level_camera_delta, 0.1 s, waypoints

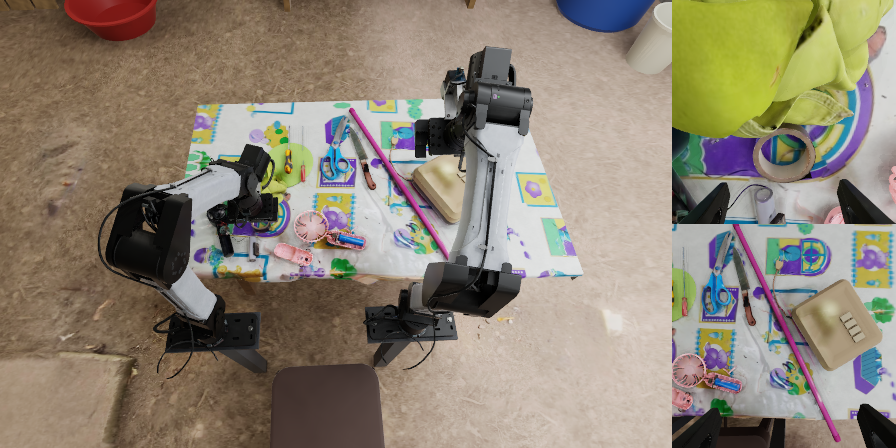R 218 565 477, -2 88 48, 100 1 3, 93. L -196 842 463, -1 99 16, 100 0 4, 76. Camera 885, 1 88 47, 100 -1 0

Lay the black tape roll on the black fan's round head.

R500500500500501500501 L500522506500500500499
